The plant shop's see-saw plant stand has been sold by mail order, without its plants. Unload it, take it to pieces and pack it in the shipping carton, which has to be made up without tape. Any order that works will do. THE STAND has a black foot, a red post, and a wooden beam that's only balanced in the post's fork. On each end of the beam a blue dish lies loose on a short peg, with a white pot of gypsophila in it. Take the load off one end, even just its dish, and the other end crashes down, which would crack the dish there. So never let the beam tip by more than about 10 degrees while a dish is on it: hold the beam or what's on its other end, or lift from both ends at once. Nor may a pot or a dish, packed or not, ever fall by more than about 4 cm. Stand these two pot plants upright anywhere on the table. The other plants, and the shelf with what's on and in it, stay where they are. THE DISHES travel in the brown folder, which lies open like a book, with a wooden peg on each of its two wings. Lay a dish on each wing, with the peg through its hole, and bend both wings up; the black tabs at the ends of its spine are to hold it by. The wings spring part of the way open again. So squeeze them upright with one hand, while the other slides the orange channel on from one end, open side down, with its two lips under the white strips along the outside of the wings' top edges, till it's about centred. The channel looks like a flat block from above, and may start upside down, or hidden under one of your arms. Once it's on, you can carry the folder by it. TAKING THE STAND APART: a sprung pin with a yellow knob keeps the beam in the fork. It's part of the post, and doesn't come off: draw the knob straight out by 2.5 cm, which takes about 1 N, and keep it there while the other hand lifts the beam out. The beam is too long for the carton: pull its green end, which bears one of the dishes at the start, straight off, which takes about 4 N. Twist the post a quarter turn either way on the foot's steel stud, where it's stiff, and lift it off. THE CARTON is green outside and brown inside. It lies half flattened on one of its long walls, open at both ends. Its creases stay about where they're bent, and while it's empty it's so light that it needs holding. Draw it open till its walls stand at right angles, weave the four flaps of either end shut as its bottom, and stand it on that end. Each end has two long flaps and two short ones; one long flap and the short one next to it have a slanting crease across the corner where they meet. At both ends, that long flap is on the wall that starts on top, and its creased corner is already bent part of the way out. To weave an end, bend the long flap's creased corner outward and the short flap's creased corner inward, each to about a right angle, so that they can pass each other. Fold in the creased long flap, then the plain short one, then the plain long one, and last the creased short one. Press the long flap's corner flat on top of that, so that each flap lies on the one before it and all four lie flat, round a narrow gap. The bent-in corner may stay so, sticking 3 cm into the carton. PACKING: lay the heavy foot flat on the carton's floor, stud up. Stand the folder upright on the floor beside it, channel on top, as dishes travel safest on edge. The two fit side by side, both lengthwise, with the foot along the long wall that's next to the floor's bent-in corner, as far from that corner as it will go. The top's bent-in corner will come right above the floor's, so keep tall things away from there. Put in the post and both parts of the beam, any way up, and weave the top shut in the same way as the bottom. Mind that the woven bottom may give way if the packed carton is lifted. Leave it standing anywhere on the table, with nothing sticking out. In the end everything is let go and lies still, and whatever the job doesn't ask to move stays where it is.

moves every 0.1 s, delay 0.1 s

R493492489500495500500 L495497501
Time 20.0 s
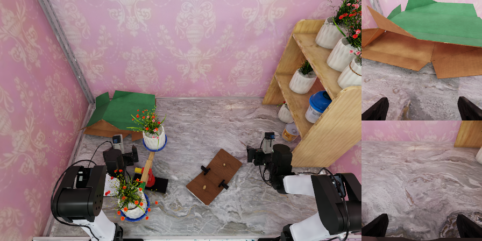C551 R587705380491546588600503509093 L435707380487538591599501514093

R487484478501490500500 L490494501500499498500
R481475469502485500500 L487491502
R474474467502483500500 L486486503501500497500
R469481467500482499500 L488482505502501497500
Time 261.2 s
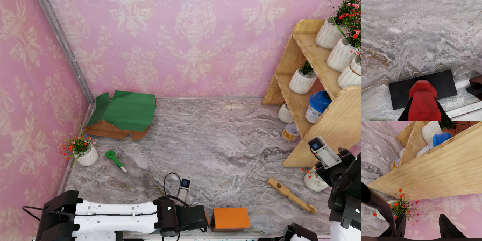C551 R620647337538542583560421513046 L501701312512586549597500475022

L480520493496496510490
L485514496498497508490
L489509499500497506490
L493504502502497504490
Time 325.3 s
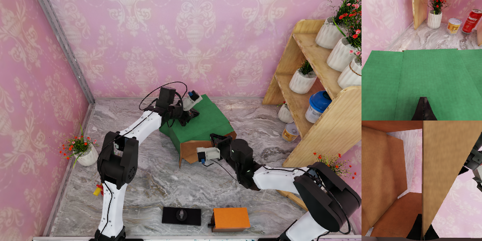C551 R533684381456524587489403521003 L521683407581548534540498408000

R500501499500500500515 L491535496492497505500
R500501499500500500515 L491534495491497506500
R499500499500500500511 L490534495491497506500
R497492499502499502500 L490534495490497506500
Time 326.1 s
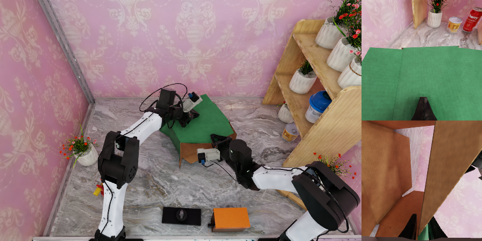C551 R534688381459529586486404526025 L521684407581547535540499408000

R496485500504498504509 L491534494490497506500
R494480501506497505500 L492533493490498506500
R494480501506497505500 L493533493490498506500
R494480501506497505500 L492532494491498506500
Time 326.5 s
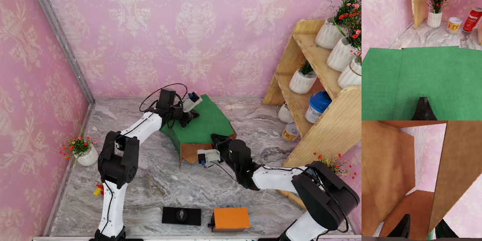C551 R534689381459531586485405527034 L521684407581547535540499408000

R500477488506497505500 L493532494490497506500
R506474476506497505500 L492532494490497505500
R511469464504498505500 L492532494490497505500
R512461462503498506500 L492532494490497506500
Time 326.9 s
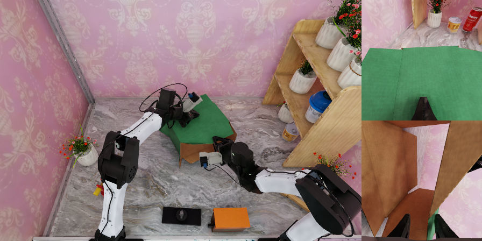C551 R538690375460533586483406529034 L521684407581547535539500408000

R503461474504498507500 L492532494490497506500
R500461476496499507500 L492532494490497506500
R499465474486501505500 L491532494490497506500
R494462476480502505500 L492532494490497506500
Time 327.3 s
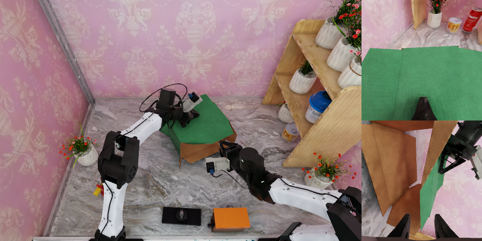C551 R541684366461539583484408535034 L521684407581547535539500408000

R490457481479503506500 L492532494490497506500
R486472487476503505500 L492532494490497506500
R484488489472503502500 L492532494490497506500
R478495495471503502500 L492532494490497506500
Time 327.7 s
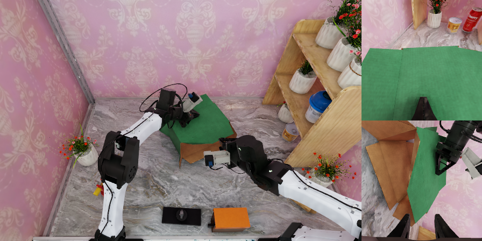C551 R538673364464555575489417555034 L521684407581547535539500408000

R473495498471503503500 L491532494490497506500
R469493500472503505500 L491532494490497506500
R468491500474502506500 L491532494490497506500
R474490496481500507500 L492532494490497506500
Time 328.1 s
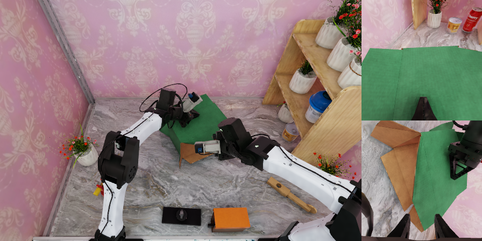C551 R532674367470574561491434575034 L521684407581547535539500408000

R477490494483500507500 L492532494490497506500
R478488494484500507500 L492532494490497506500
R475484499486500508500 L492532494490497506500
R478485499489500508500 L492532494490497506500
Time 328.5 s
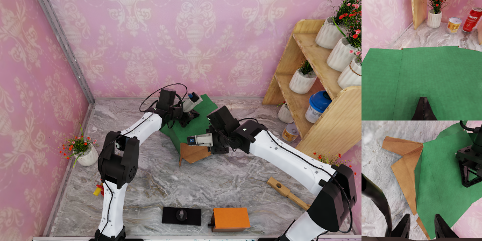C551 R526675368472585546494451587034 L521684407581547535539500408000

R482486496489499507500 L491532494490497506500
R482485495490499507500 L491532494490497506500
R481483497490499508500 L492532494490497506500
R482484496490499508500 L492532494490497506500
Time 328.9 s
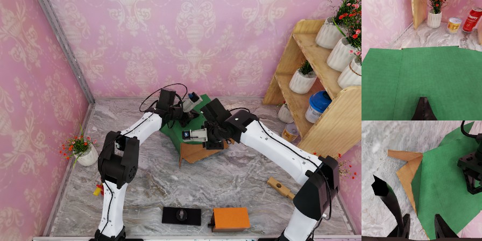C551 R523675368473589537495460592034 L521684407581547535539500408000

R482484496490500507500 L492532494490497506500
R485485496492500507500 L491532494490497506500
R488486496495499507500 L491532494490497506500
R491488495498498507500 L491532494490497506500
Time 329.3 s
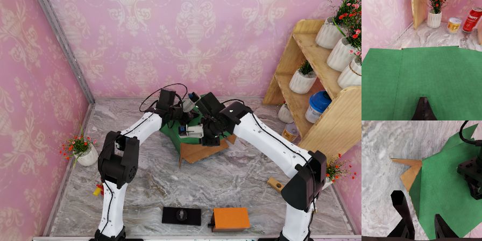C551 R520674368474592529497469595034 L521684407581547535539500408000

R491487497500498507500 L492532494490497506500
R489485499501498508500 L492532494490497506500
R489485500501498508500 L492532494490497506500
R489485500501498508500 L492532494490497506500
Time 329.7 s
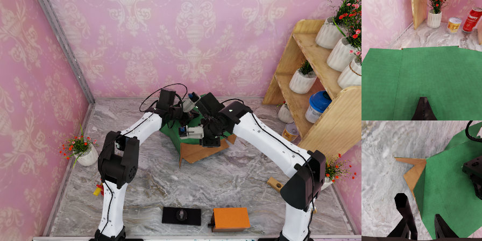C551 R521674367474593527496471596034 L521684407581547535539500408000

R489485501501498508500 L492532494490497506500
R489485501502499508500 L491532494490497506500
R488484501502499508500 L491532494490497506500
R488484502502498508500 L491532494490497506500
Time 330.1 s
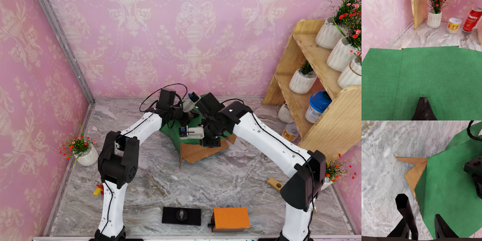C551 R521674367475593527497472596034 L521684407581547535539500408000

R488484502502498508500 L492532494490497506500
R488484502502498508500 L492532494490497506500
R488484502502498508500 L492532494490497506500
R488484502502498508500 L492532494490497506500
R488485502502498508500 L492532494490497506500
R488485502502498508500 L491532494490497506500
R488485502502498508500 L491532494490497506500
R488485502502498508500 L492532494490497506500
R488485502502498508500 L492532494490497506500
R488485502502498508500 L492532494490497506500
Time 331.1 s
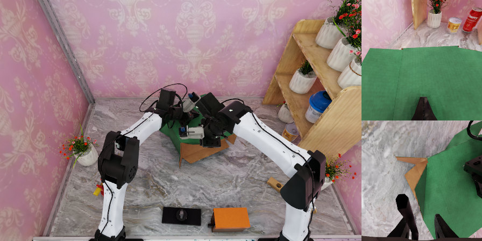C551 R521674367474593526497472596034 L521684407581547535539500408000

R489486502503498508500 L491532494490497506500
R491489502503499506500 L491532494490497506500
R494491502502499504500 L491532494490497506500
R497493501502500503500 L492532494490497506500
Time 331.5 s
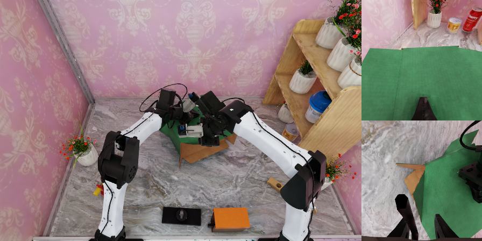C551 R518672367470592526497471596034 L521684407581547535539500408000

R497493501502500503500 L492532494490497506500
R498494501 L492532494490497506500
R498494500 L492532494490497506500
R499494500 L492532494490497506500
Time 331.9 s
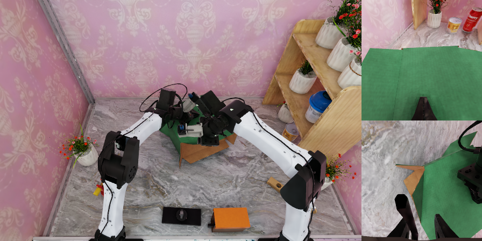C551 R518672368469591527497471596034 L521684407581547535539500408000

R499494500 L491532494490497506500
R499494500 L491532494490497506500
R499494500 L491532494490497506500
R499494500 L492532494490497506500
R499494500 L492532494490497506500
R499494500 L492532494490497506500
R499494500 L491532494490497506500
R500495499 L492532494490497506500
R500495499 L492532494490497506500
R501496499 L492532494490497506500
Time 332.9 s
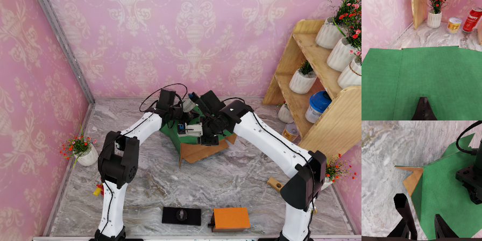C551 R517672368468591527497470595034 L521684407581547535539500408000

R501496498 L491532494490497506500
R501496498 L491532494490497506500
R501496498 L491532494490497506500
R501496498 L492532494490497506500
R501496498 L492532494490497506500
R501496498 L492532494490497506500
R501496498 L492532494490497506500
R501496498 L491532494490497506500
R501496498 L491532494490497506500
R501498498 L491532494490497506500
L492532493490497506500
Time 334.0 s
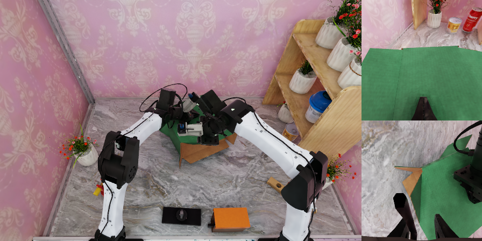C551 R518670368467590528498469595034 L521684407581547535539500408000

R501502499 L492532494490497506500
R500502500 L492532494490497506500
L491532494490497506500
L492532494490497506500
R500506498506500502500 L492532494490497506500
R500510497513500505500 L492532494490497506500
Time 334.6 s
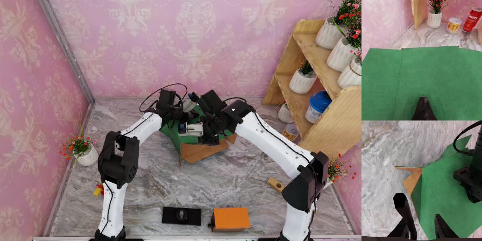C551 R518671367467590529498469595034 L521684407581547535539500408000

R500511496520500508500 L491532494490497506500
R495503503526501511500 L491532494490497506500
R489498509529501513500 L491532494490497506500
R488496514530502514500 L492532494490497506500
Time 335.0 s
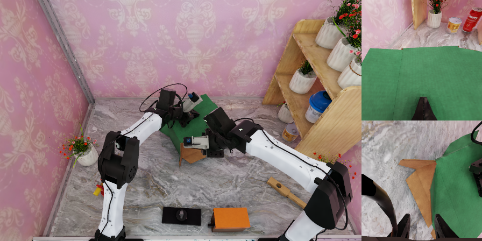C551 R521678362463584539499458591034 L521684407581547535539500408000

R486497519525502511500 L492532494490497506500
R484496522520502509500 L492532494490497506500
R483494525515501506500 L491532494490497506500
R485498521510501503500 L491532494490497506500
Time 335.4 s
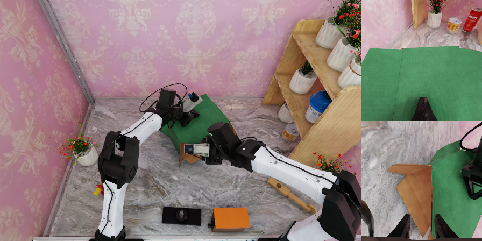C551 R519680363455572553505442582034 L521684407581547535539500408000

R488505517506500501500 L492532494490497506500
R492511513504500498500 L492532494490497506500
R493512512503500498500 L492532494490497506500
R494512512502501498500 L491532494490497506500
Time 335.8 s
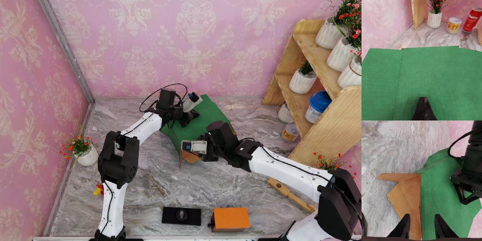C551 R516679367452567557507438578034 L521684407581547535539500408000

R493513512502501497500 L492532494490497506500
R493515512501501497500 L492532494490497506500
R494511512502501497500 L492532494490497506500
R495507511503501498500 L491532494490497506500
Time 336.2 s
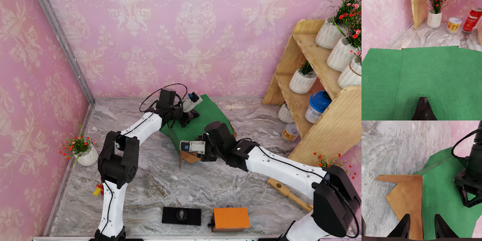C551 R515683368453568556506439579034 L521684407581547535539500408000

R496503510503501499500 L491532494490497506500
R496502509503501499500 L491532494490497506500
R497503508502501498500 L492532494490497506500
R497504508502501498500 L492532494490497506500
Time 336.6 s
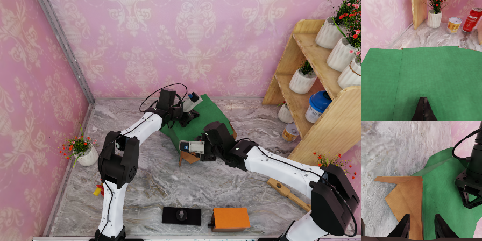C551 R515682368452567557507438578034 L521684407581547535539500408000

R497504508502501498500 L492532494490497506500
R497504508502501498500 L492532494490497506500
R497504508502501498500 L491532494490497506500
R497504508502501498500 L491532494490497506500
R497503507 L491532494490497506500
R498499506 L492532494490497506500
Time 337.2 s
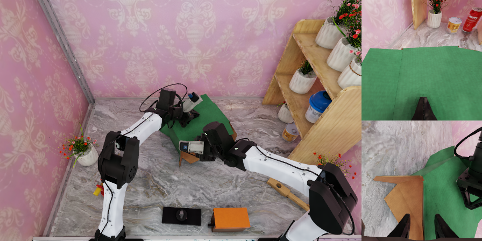C551 R515684369454568557506438578034 L521684407581547535539500408000

R498497504 L492532493490497506500
R499497502 L492532494490497506500
L491532494490497506500
L491532494490497506500
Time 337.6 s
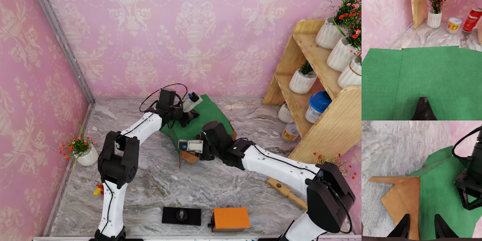C551 R514683370454567558507437577034 L521684407581546535539500408000

L492532494489497506500
R500500500500500500466 L492532494490497506500
R500500500500500500466 L492532493490497506500
R500500500500500500488 L491532494490497506500
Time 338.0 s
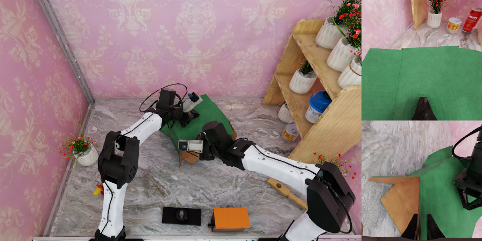C551 R514684370454567558505437578002 L521684407581546535539500408000

R500498500 L491532494489497506500
R500498500 L491532493489497506500
R500498501 L492532493489497506500
R500498501 L492532493489497506500
R500498501 L492532493489497506500
R500498501 L492532493489497506500
R500498501 L492532493489497506500
R500498501 L491532494489497506500
R500498501 L491532494489497506500
R500498501 L491532493489497506500
R500498501 L492532493489497506500
R500498501 L492532493489497506500
R500498501 L492532493489497506500
R500498501 L492532493489497506500
R500498501 L491532493489497506500
R500498501 L491532494489497506500
R500498501 L491532493489497506500
R500498500 L492532493489497506500
R500498500 L492532493489497506500
R500498501 L492532493489497506500
R500498501 L491532493489497506500
L492532493489497506500
R500498501 L492532493489497506500
R500498500 L492532493489497506500
L491532494489497506500
L491532494489497506500
L491532493489497506500
L492532493489497506500
R501502502499497508499 L492532493489497506500
R501505503497495515499 L492532493489497506500
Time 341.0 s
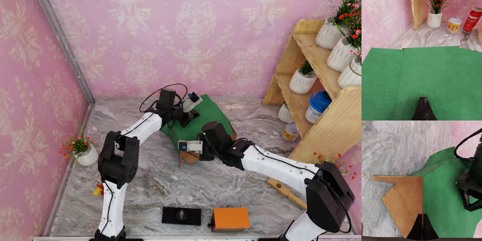C551 R514684370454567558506437578002 L521684408581546535539500408000

R500508503500491520499 L492532493489497506500
R499508503504488521498 L492532493489497506500
R499507503510486520498 L492531492489498506500
R499506504514486519498 L492532492489498506500
